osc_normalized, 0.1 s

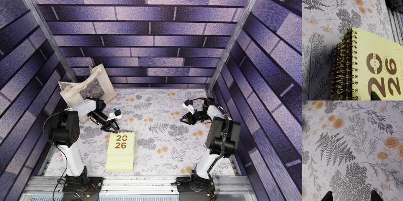R 357 -276 113, 26 69 -67, 71 -61 -35, 45. L 280 151 103, -32 -71 -63, -89 -1 46, 38. Camera -124 -55 882, 64 -1 -77, 0 -100 1

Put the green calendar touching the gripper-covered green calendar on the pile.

[0.000, 0.000, 0.000, 0.000, 0.000, 0.000, 0.07, 0.018, 0.000, 0.051, -0.007, -0.011, 0.009, 0.10]
